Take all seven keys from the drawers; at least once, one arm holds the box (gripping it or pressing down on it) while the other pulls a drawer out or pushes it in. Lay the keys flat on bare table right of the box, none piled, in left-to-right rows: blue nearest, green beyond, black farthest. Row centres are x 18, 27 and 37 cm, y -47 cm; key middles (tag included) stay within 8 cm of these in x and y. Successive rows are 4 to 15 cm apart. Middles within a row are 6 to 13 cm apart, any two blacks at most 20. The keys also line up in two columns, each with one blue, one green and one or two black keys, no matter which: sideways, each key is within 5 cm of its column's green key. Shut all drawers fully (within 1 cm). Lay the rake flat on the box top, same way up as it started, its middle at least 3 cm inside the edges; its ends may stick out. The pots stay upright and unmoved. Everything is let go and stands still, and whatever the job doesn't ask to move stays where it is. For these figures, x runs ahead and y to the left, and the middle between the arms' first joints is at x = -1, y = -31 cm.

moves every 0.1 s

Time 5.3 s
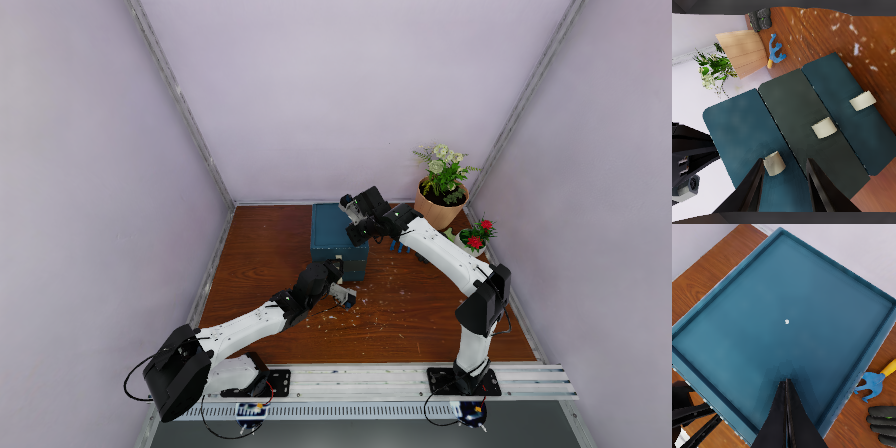C550 R512658379459579546576501565000 L501675357544539581448585487043

R501507494498499498500 L503487507503500496494
R502508494497499497500 L502488507503500496488
R502507494497499497500 L501489506502499497488
R502508494497499497500 L501490506502499497488
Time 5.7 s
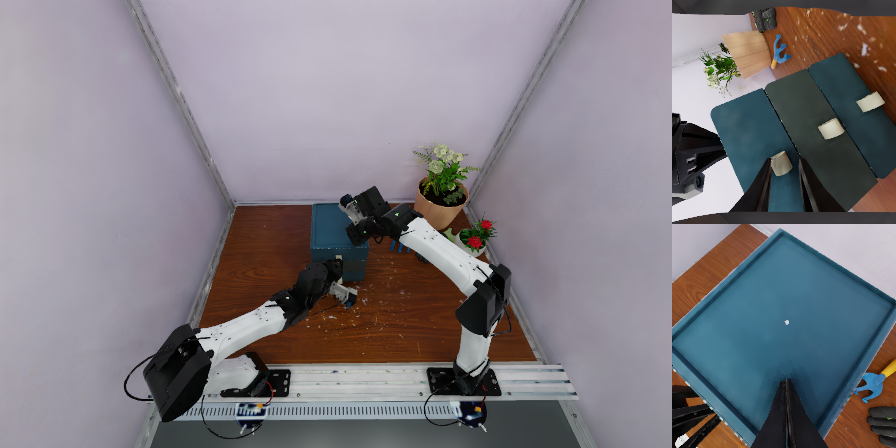C550 R512658379459579546576501565000 L502673357545537581450586489027

R502507494497499497500 L500493505501499498488
R502507494497499497500 L499494505501499498488
R502507494497499497500 L499496505501499499488
R502507494497499497500 L499495505501499499494
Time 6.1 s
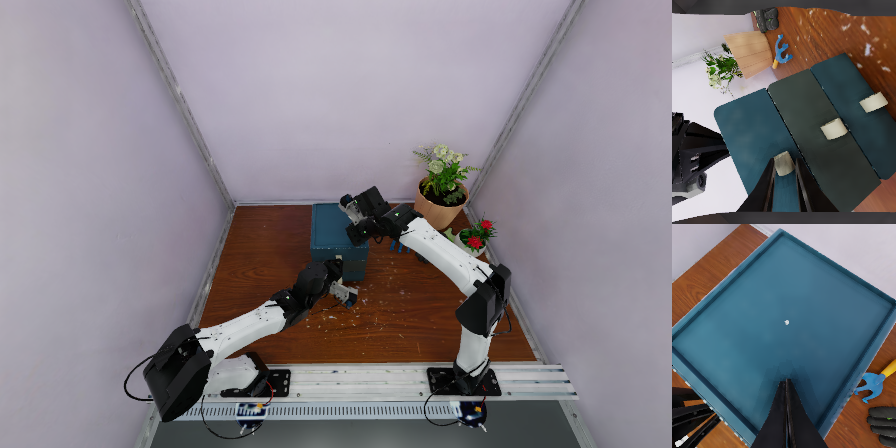C550 R512658379459579546576501565000 L503672357545537581450586489022

R502507494497499497500 L499496505501499499494
R502507494497499497500 L499496505501499499494
R502507494497499497500 L499496505501499499504
R502507494497499497500 L499496505
R501506495498499498500 L499496505
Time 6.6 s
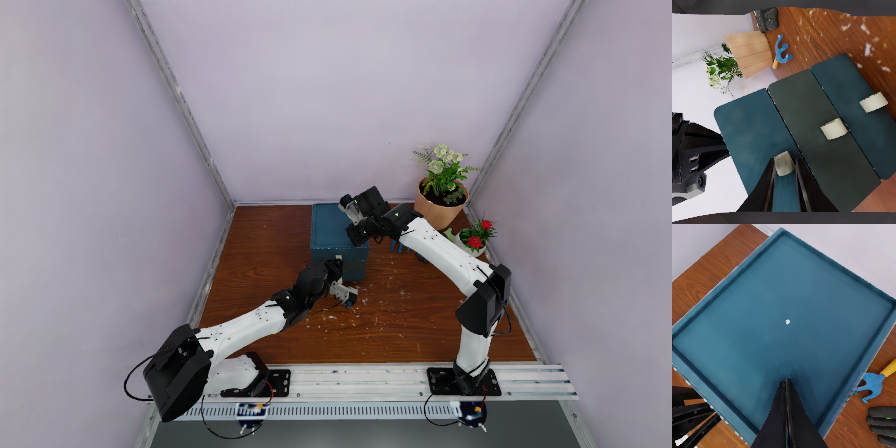C550 R512658379459579546576501565000 L503672357545537581450586489022

R501506496 L498496505
R501506496 L498496505
R501506496 L499496504
R501506496 L499496504
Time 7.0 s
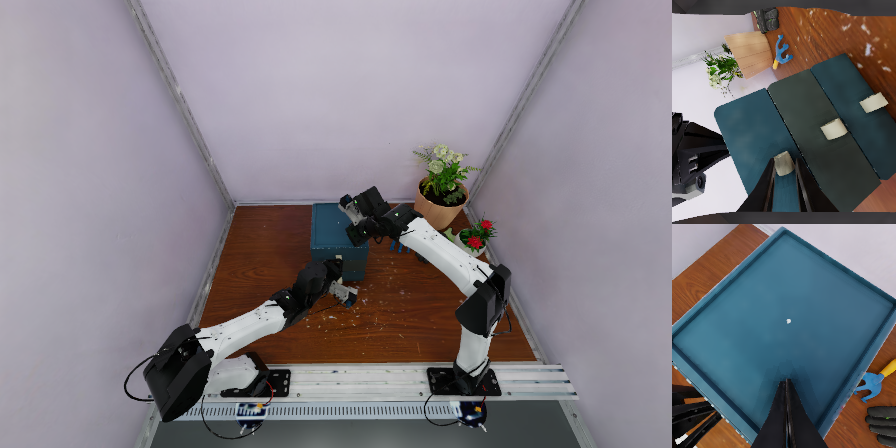C550 R512658379460579546576501565000 L503672357546537581450586489022

R501506496 L499496504
R501506496 L499496504
R501506496 L499496504
R501506496 L499496504
R501506497 L499496503
R501506497 L499496503
R501506497 L499496503
R501506497 L499496503
R501511497 L499496503
R501517497 L499496503
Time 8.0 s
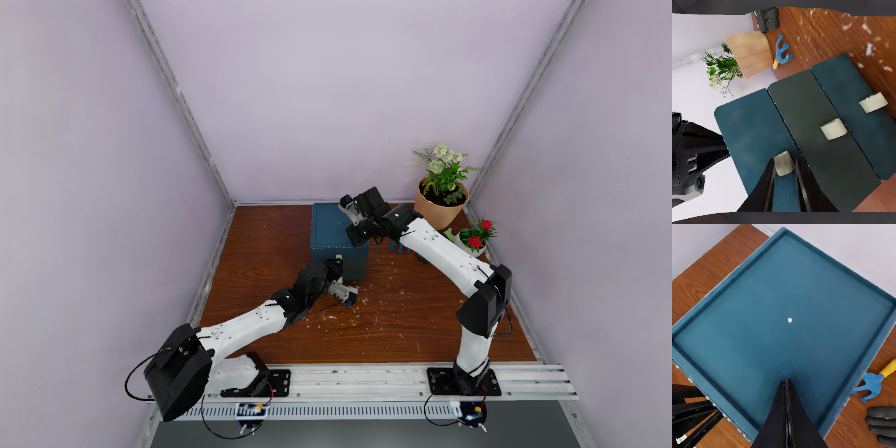C550 R512658379459578547576500565000 L503672358546537581450586489022

R501517497 L499496496
R501516497497500498500 L499496489
R501516497496500497500 L499496478
R501516497495500497500 L498496469
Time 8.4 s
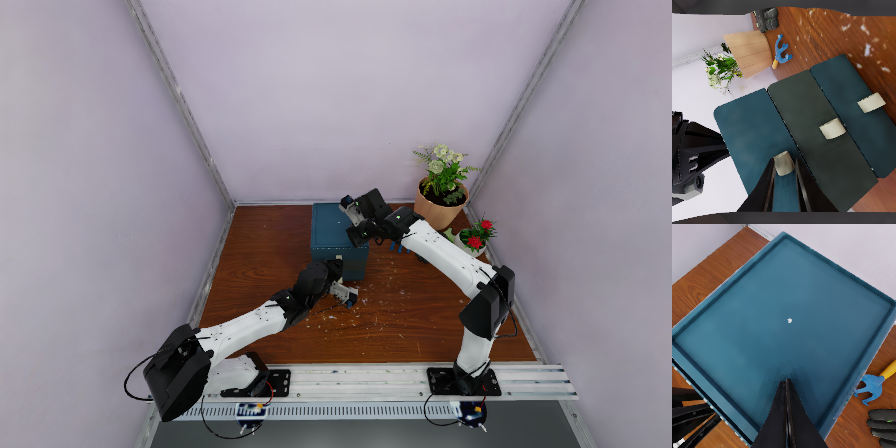C550 R512658379458577548576500565000 L503673356545537581450586489022

R501516497495500497500 L498496457
R501516497495500497500 L498496452
R501516497495500497500 L498496450
R501516497495500497500 L499496450
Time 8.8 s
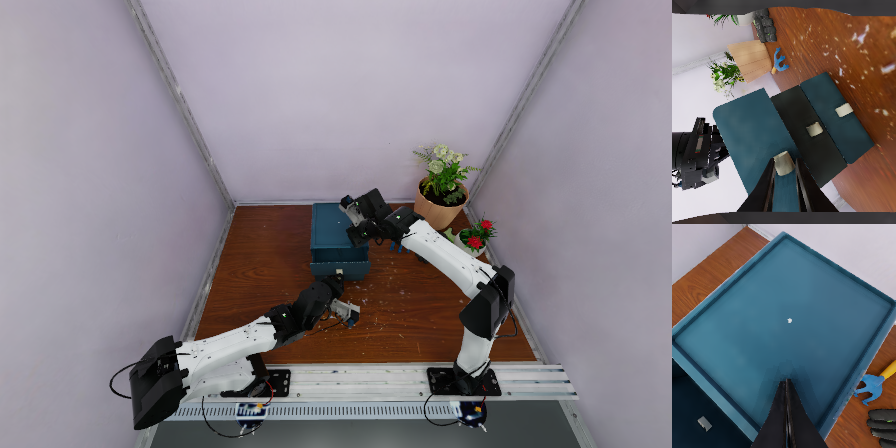C550 R512658379458577548576500565000 L503673342544537582449585488022

R501516497495500497500 L499496451
R501516497496500497500 L498495451
R501516497496500497500 L498495452501499497500
R501516497496500497500 L498495452501499497500
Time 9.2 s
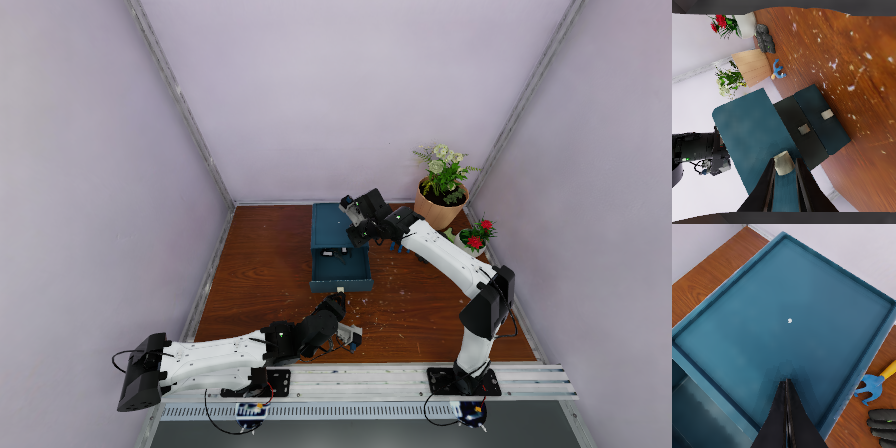C550 R512658379458577548576500565000 L503673327544537582449585489022

R501516497496500497500 L498494454501499497500
R501516497496500497500 L497494455501499497500
R501516497496500497500 L497494463500499497500
R501516497496500497500 L497494471500499496500
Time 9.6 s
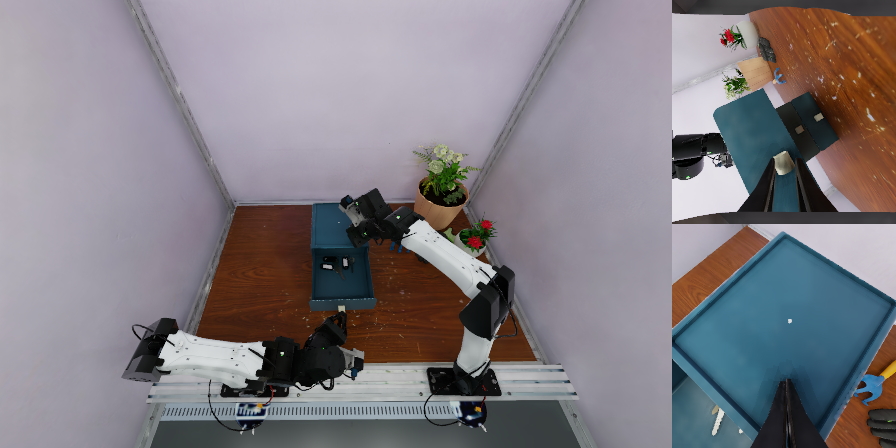C550 R512658379458577548576500565000 L504673314544536582448585490021

R501516497496500497500 L497493477500499496500
R501516497496500497500 L497493478500499496500
R501506497496500497500 L497493485500499496500
R501496497496500497500 L497493491500499496500
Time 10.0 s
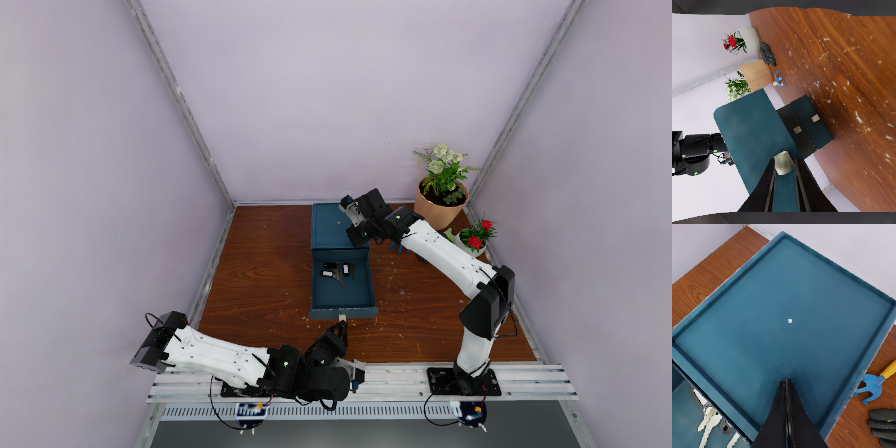C550 R512658379459578547576500565000 L504673308544536582448585490021

R501485497496500497500 L497493496500499496500
R501475498497500498500 L497493497500499496500
R501465501 L497493497500499496525
R501455505503501503500 L497493497500499497525
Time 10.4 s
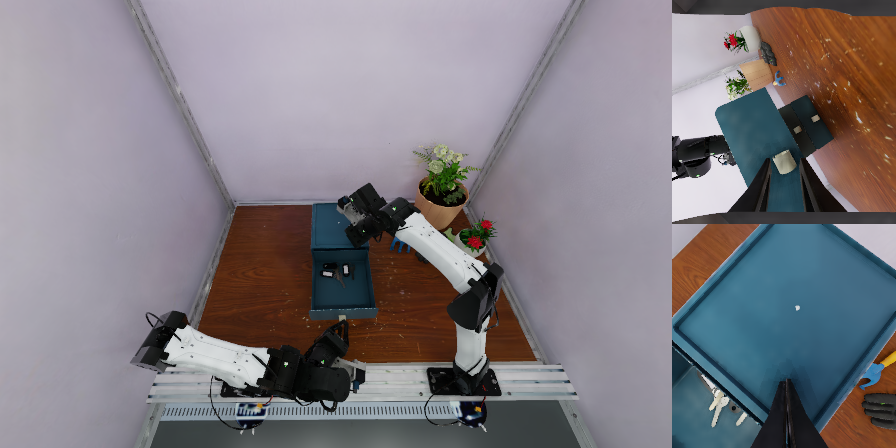C550 R512657376465586538575501566000 L504672308544536582450586489038

R499460497508490498530 L497495497501499498515
R499471486510479492530 L495500497
R494485470511466486519 L495503497
R488487462512458484500 L495503496
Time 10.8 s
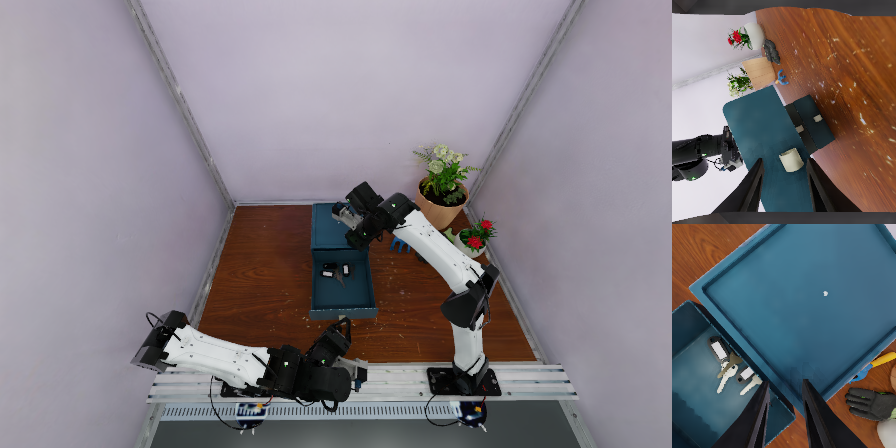C550 R512656367470591529558493581030 L505670308544535583452587489045

R483485458513455486500 L495503496
R482484458513454488500 L495503496
R483482465513459492500 L494502497
R484481472513463496500 L495502497
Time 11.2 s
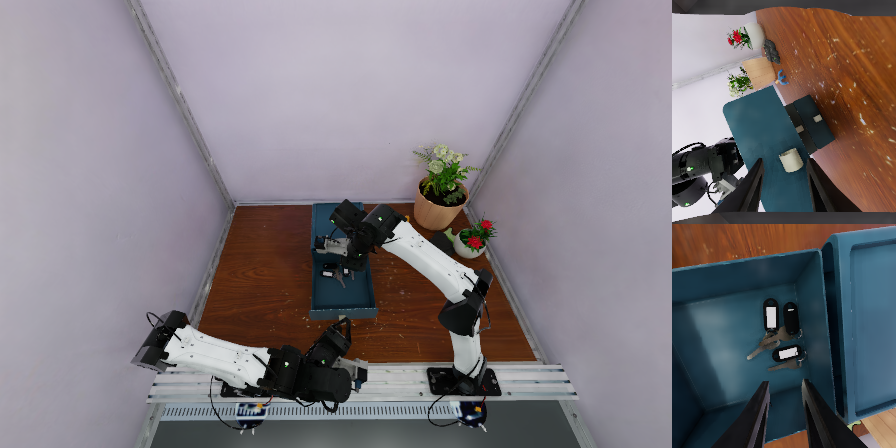C550 R505659349477596516512487598030 L505670308544535583452587489045

R486479483512473501500 L495502497
R486478490511481504500 L495502497
R489475500510489507500 L494503497
R491473507510495509500 L494502497
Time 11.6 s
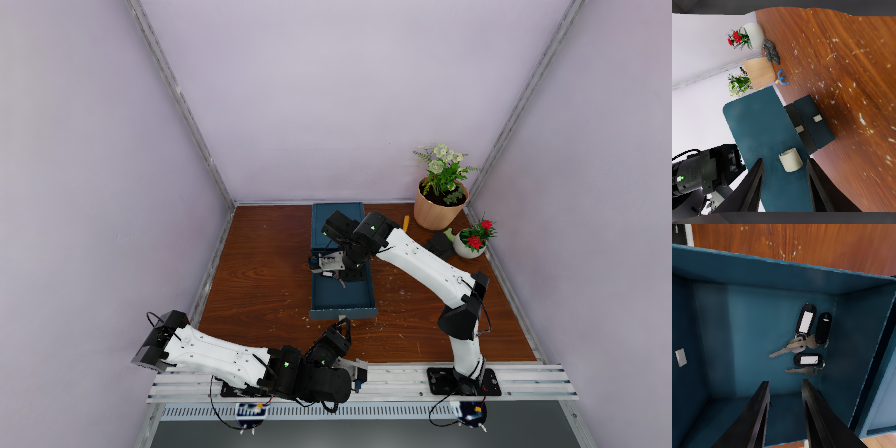C550 R503661342480597511490486599030 L505670308544535583452587489045

R492473512510498510500 L495502497
R492472514510500511500 L495502498
R491472514510501511500 L495502498
R492472514509501511500 L495502498
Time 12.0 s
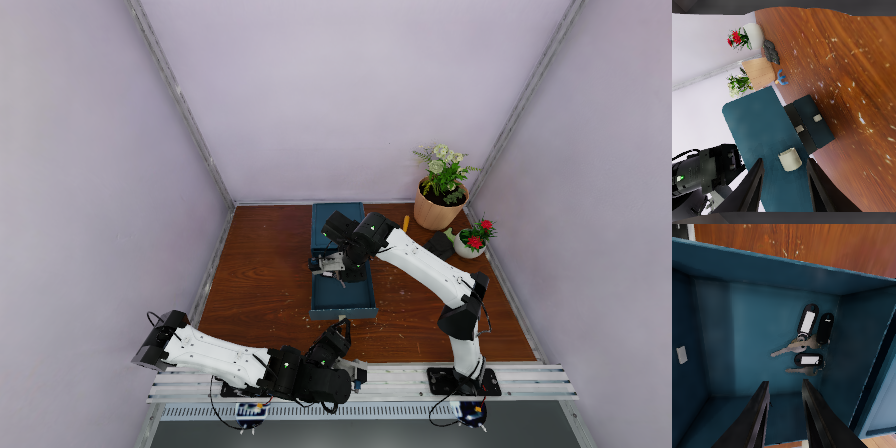C550 R503661342480597511489486598030 L505670308544535583452587489045

R492472514509501511500 L496502498
R491472514510501511500 L496502498
R490472514510501512500 L496502498
R490472515510501512500 L495502498
R490472515510501512500 L495502498
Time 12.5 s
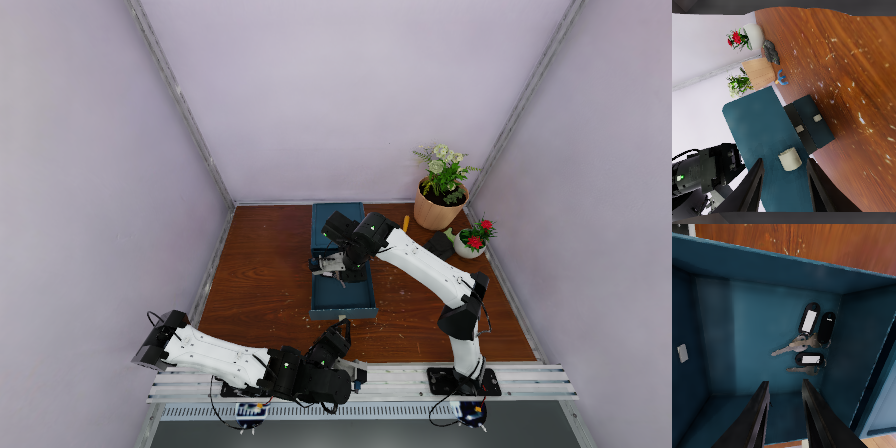C550 R503661341481598511488487598030 L505670308544535583451587489045

R490472515510501512500 L496502498
R490472515510501512500 L496501499
R490472515510501512500 L496502499
R491472514509502512500 L496501499
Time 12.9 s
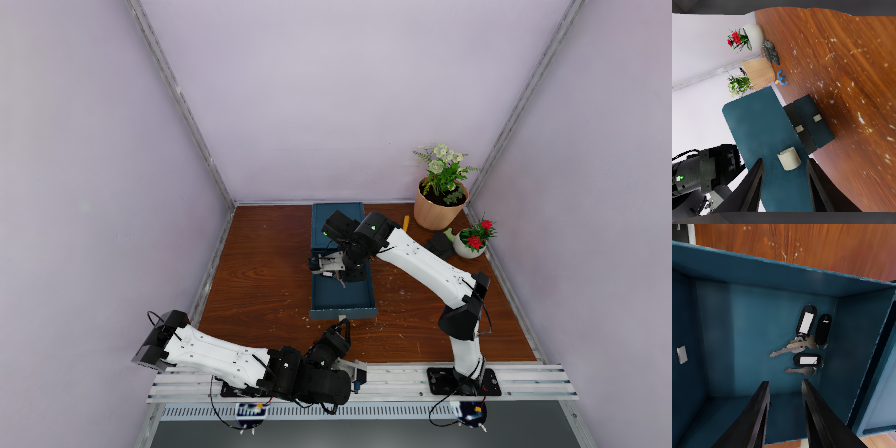C550 R502661342479597512488485598030 L504671308544535583451587489045

R492475512508501510500 L496501499
R493481510506501508500 L496501499
R494489509505501505500 L496501499
R495492509504502504500 L496501499
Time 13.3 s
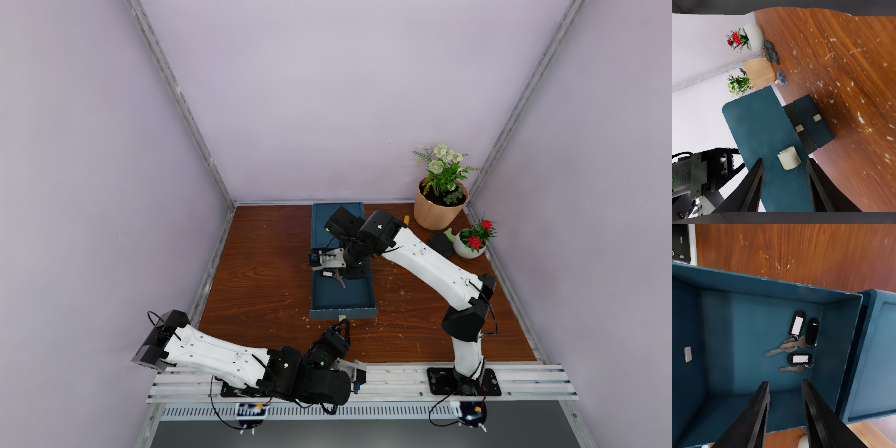C550 R502656343474595516489481597030 L504670307544535583451587490045

R495492509504502504500 L497501499
R495492508504501504500 L497502500
R495492508503501504500 L498502499
R495492508503501504500 L498502500
R495492508503501504500 L497502500
